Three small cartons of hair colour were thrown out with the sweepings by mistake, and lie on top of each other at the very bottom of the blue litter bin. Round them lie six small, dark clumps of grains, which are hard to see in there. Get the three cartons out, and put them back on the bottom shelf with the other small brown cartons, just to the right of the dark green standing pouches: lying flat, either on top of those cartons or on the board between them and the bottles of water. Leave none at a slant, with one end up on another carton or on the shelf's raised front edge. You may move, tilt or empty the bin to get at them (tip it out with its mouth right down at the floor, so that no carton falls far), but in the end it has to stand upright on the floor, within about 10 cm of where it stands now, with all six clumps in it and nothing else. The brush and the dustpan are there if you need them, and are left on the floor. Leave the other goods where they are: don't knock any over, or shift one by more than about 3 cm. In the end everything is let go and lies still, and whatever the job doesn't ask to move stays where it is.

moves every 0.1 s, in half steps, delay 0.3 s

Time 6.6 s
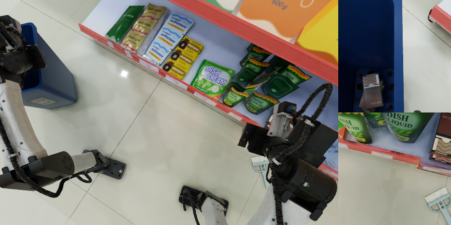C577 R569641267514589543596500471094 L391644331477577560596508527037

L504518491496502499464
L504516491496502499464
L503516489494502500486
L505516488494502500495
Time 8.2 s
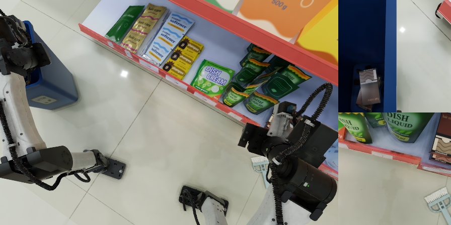C577 R569641267514589543596500471094 L391646335471579553592508538007

L481484520499444502495
L480486518497444503495
L479490514497446503495
L477492508497446505495
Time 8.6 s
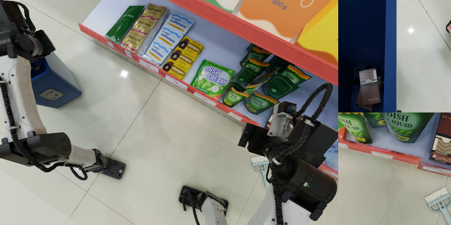C577 R569641267514589543596500471094 L390646342461580546582507557007

L484492494495460505495
L485498490493464506495
L488502487491466505495
L487504489491468505495
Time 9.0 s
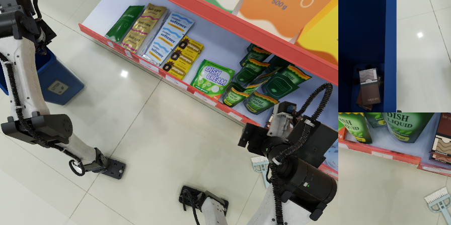C577 R569641267514589543596500471094 L388645349452579538567505574007

L492506486491476505495
L495510481488480503495
L495514483488482503495
L496518487488482503495
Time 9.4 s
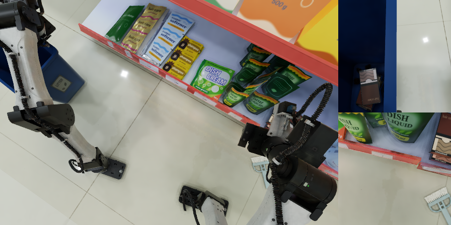C577 R569641267514589543596500471094 L386645351447578532557505582007

L498522484488486503495
L498524484488488501495
L500524484488490501495
L502526483487492499495
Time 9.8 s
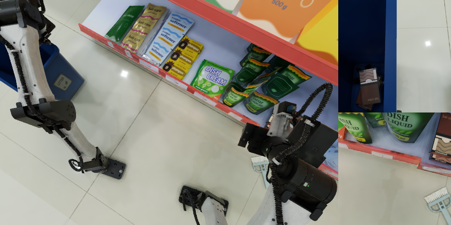C577 R569641267514589543596500471094 L385645351444578530552505585007

L502526485485494500495
L503526482485494500495
L504526484485494500495
L503524487487494499495
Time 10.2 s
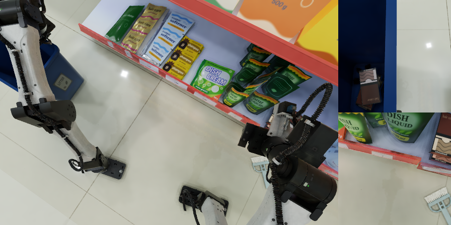C577 R569641267514589543596500471094 L385645351443577529551505586007

L501524487487496499495
L501522487487498497495
L501522487489498497495
L501522487488500495495
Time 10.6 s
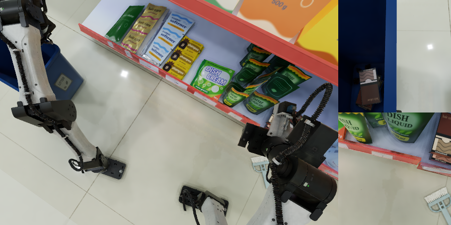C577 R569641267514589543596500471094 L386646351442576528549505587007

L501520487488500495495
L503522487488500495495
L501514489488500495540
L502506491489500497540
L506488498494502502537
L505462505506502507512
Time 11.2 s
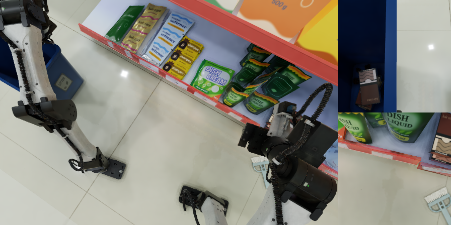C577 R569641267514589543596500471094 L386647350442577526549507587019

L514430505517510516506
L519414507521514523500
L532402502522528527500
L535376499531538531500
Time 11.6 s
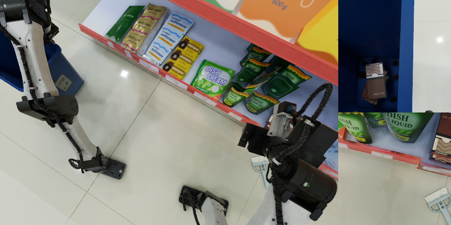C577 R569641267514589543596500471094 L386648349442579520548513587056

L527372486535546528500
L517374485537552523500
L509396489534556518500
L512418497528562511500
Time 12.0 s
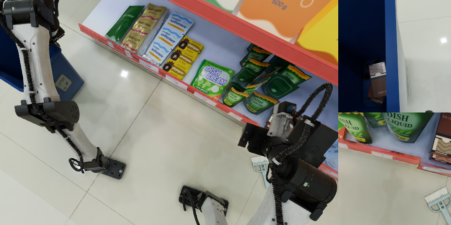C577 R569641267514589543596500471094 L391644346439575527558519579056

L510434497523564508500
L511434495523566508500
L514434490521568509500
L515434486521568509500
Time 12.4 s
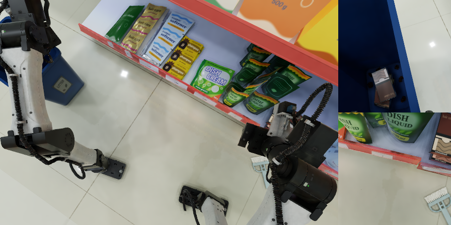C577 R569641267514589543596500471094 L392639340446572544575517564056

L519434484521570509500
L520436484522570511500
L524436483522572511500
L526436482522574513500
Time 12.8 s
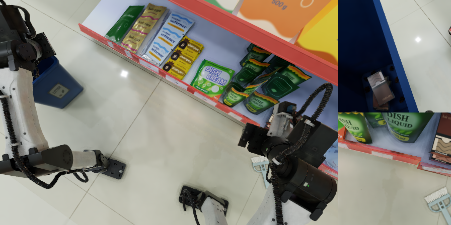C577 R569641267514589543596500471094 L392639334461574555589515543056

L528438482522574513500
L535440476522576511500
L543442474522578511500
L546444471519580509500
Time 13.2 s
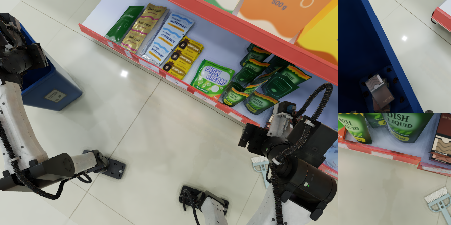C577 R569641267514589543596500471094 L391638329476574563597514520056

L550440470522578511500
L548434472524576512500
L545438483525564510500
L541446491523558508500
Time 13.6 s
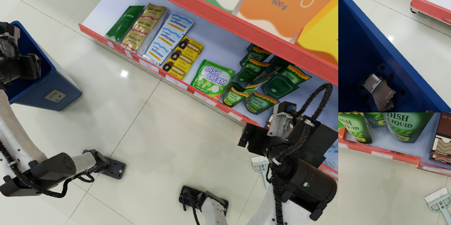C577 R569641267514589543596500471094 L391638323495575566599512494056

L536454494521552507500
L531454493521548509500
L529454492521546509500
L530454490523544508500
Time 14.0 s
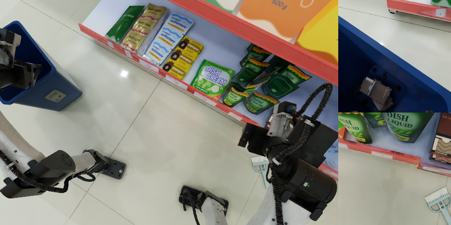C577 R569641267514589543596500471094 L394636319510574566596512473056

L529454492522540506500
L526456497522534506500
L526456503522526504500
L522456506524520504500
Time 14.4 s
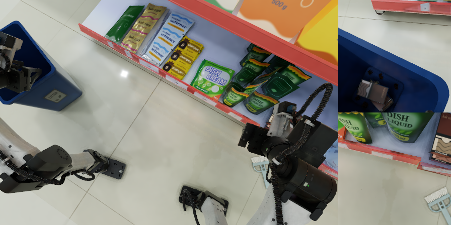C577 R569641267514589543596500471094 L394636316519575564591512460056

L519456509524516504500
L517456510524516506500
L517456510524514506500
L515460508520512505500
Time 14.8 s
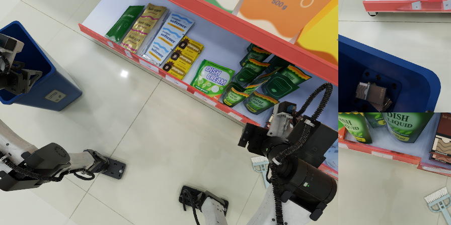C577 R569641267514589543596500471094 L395635316522575563589512455056

L514468506515508502500
L511474503511506501500
L508486500506502500500
L504492499
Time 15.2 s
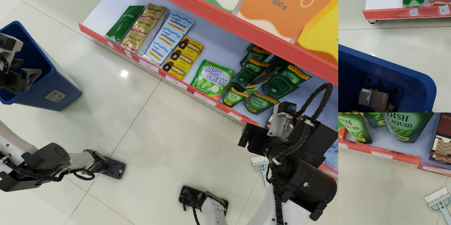C577 R569641267514589543596500471094 L396632317524571567586516452056

L501496498
hold
hold
hold
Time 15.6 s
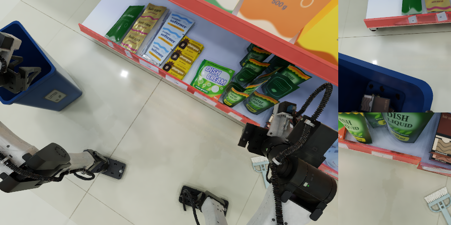C577 R569641267514589543596500471094 L397630317525569568585517451056

hold
L498504501
hold
L498504501
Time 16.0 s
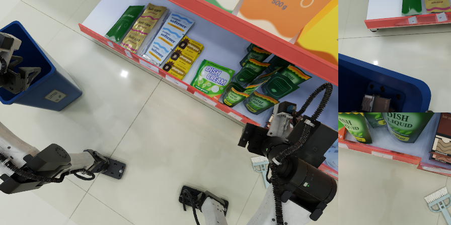C577 R569641267514589543596500471094 L398630317525568569585518451056

L498504501
L498504501
L496504501
L496504501
L496504501
L496504501
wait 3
L493504490502502506500
L486510479503504510500
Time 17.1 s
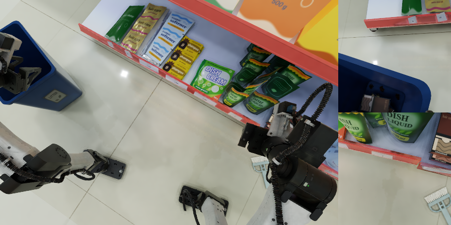C577 R569641267514589543596500471094 L398630317525568569585518451056

L475520455505506517500
L469522440509512525500
L471532442510520530500
L479536454509528531500
L492546471508536529500
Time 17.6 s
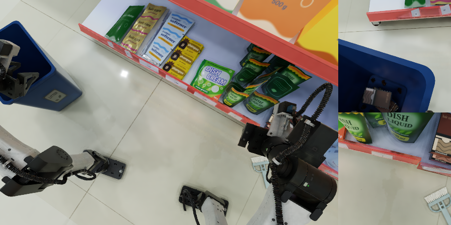C577 R569641267514589543596500471094 L393634310520570569586521454056

L495550483506540528500
L506550484506542521488
L512542484505542519488
L516524489506532513493
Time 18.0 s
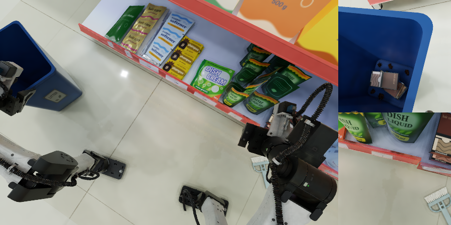C577 R569641267514589543596500471094 L389642303518572567578531445056

L523514487506526507487
L529510484504522501488
L526508482504518499494
L532506481500514494489
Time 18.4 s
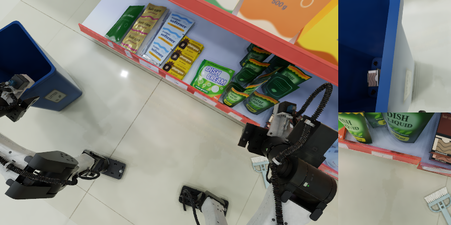C577 R569641267514589543596500471094 L388648301521574564566537435039

L533508478497512490489
L537510475494510487495
L541512474494508485500
L539512477491508484500
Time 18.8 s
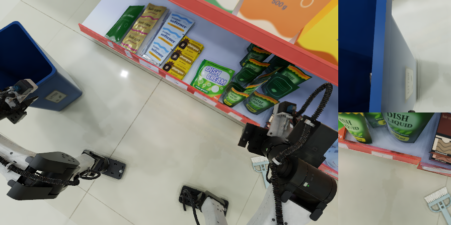C577 R569641267514589543596500471094 L389648300521573565560543433023

L541512474491508484500
L541512474491508484500
L539512475491508484500
L535510478491506484478
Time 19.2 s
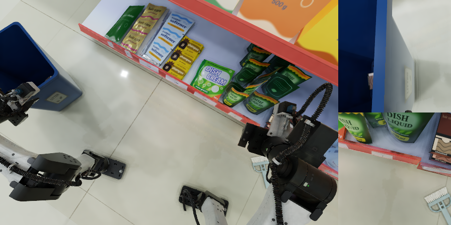C577 R569641267514589543596500471094 L390649298523573565559542432023

L533508483491506484478
L533508483491504484492
L529508486491504484493
L527508486494504485494
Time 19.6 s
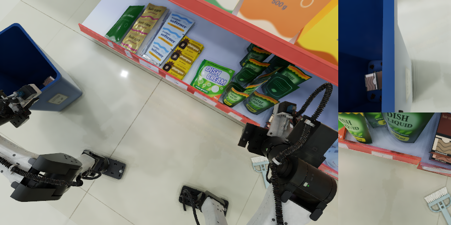C577 R569641267514589543596500471094 L391650297524573564558542430008

L527508486494504485494
L526506489494502485494
L525506491494502485494
L523506492494502487494
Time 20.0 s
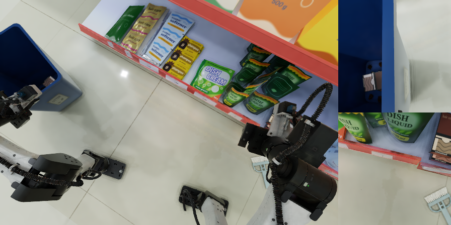C577 R569641267514589543596500471094 L392650296525573563558541430008

L523504492494502487494
L523504492494502487494
L521504492494500487494
L521504492494500487494
L521504492494500487494
R484502502502496501500 L528502488497502488494
R468504503506492500500 L533498483499502490494
R441508506511488501500 L554498479505504495494
R419502508519484501500 L573496478512506499494
R416492511523484500500 L583492479515506502494
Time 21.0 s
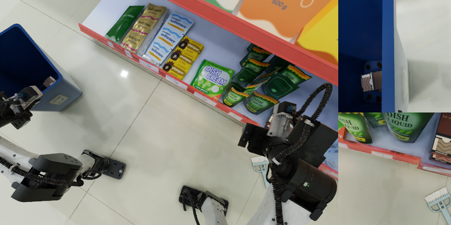C577 R568643267512590543596500472094 L393650295525573563558541430007

R418490512525486501495 L588494488522508506494
R420494518525486501495 L588498496525508510494
R418500519526486503500 L586500503530506512494
R443494518523494502500 L558494513527504509494
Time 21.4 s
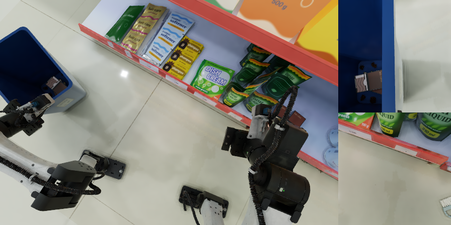C577 R553645267506587549599502485092 L404652290525572565556544430007

R445490519523494502500 L548496516528502511494
R439490521525494501500 L545498519533500514495
R422494519526488503500 L555506520535502515495
R443490518524494504500 L541500520530498510495
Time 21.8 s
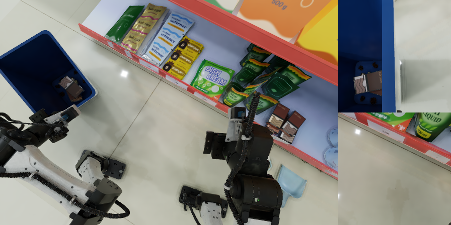C577 R541647268499584555600504495090 L419656286524569569550552431007

R446486521524496506500 L538496518530496510495
R438488523526496505500 L534498520530492510495
R421492522526490505500 L546506516535490513495
R441488518524494506500 L528492519531484508495
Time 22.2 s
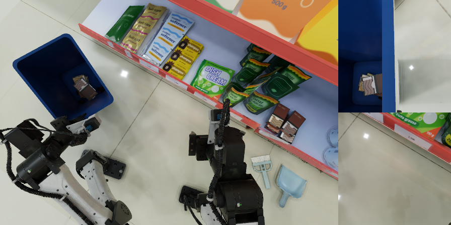C577 R529649269493580560600505505090 L430661284524563574541563434007

R446482523527498507500 L518490526534470501495
R438482523529496507500 L507492533536454496494
R421486522529490508500 L517502531543452498494
R439482521525494508500 L509496531542452493494
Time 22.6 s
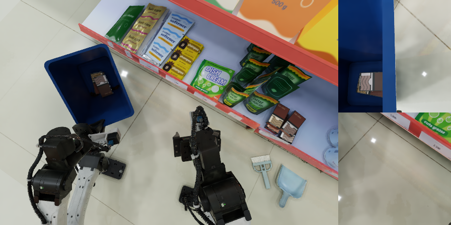C577 R517651270487576564599504515090 L444667280533560573520571433007

R440480525525496510494 L516502527545454492494
R433482527527494509494 L527506524545456490494
R416492525525488510500 L536508519545462483494
R434492524521492509500 L528494517540468479494
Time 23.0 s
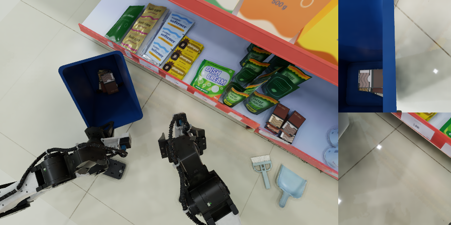C577 R506652271480571568597504525087 L451674279528555579511580441007

R431488527524494510500 L532494512538476473494
R424486527524492510500 L542498509536482471494
R410490527526488511500 L555510503537490477494
R430490526522492511500 L553498504532494473494
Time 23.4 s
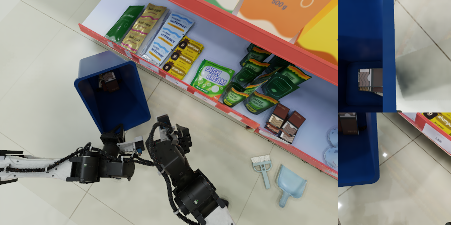C577 R494653272473565571594502534084 L455682279516546587508587452007

R436488524522492511500 L553486504527496463494
R440480523522492511500 L549476505524496458494
R437484520521490509500 L551474505522498459494
R445488517519492507500 L551476503520498461494
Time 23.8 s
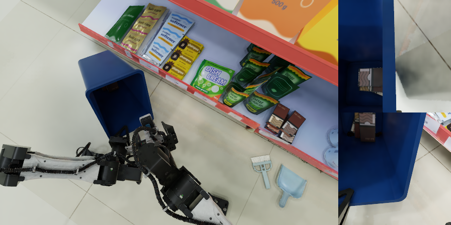C577 R483655273466560572591502541084 L457689279510539591499592460007

R452488515518492505500 L550474501518500462494
R463486515516494506500 L548472501518500462494
R468486513514496505500 L546470502517502462494
R472486512514496505500 L544468502516502460494
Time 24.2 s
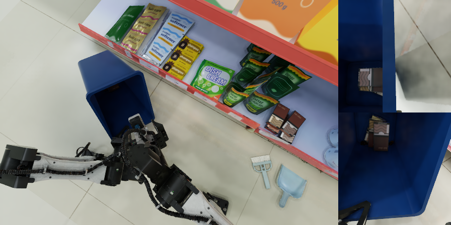C577 R475656275461556573589501546084 L459691279509536593500593463007

R472488512511496503500 L544466502515502463494
R474488511511496503500 L544466500515502463494
R472490510511496503500 L544466500515502463494
R475488509511496503500 L544466500515502463494
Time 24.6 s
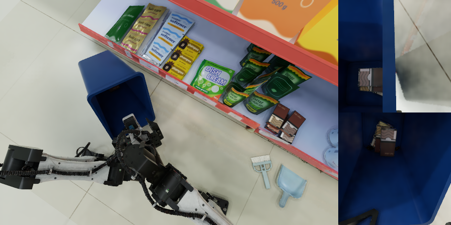C577 R471655275459553574587501548084 L459692279509535593502593464007

R481486507511498503500 L542466501514502467494
R488488508509500504500 L536468503513502472494
R490488507509500504500 L530472502513502478494
R491490507507500502500 L523474502510500483494
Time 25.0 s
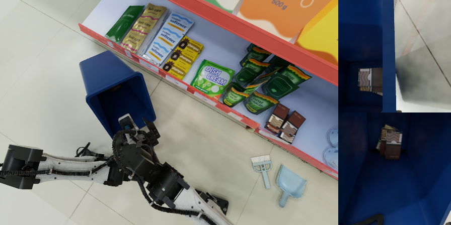C577 R469656276457552574587500550084 L461691279512534593507594465007

R491492507507500502500 L515476502510500491494
R493494506 L507482502507500496494
R495496504 L501488504507500502495
L497490505507500502495
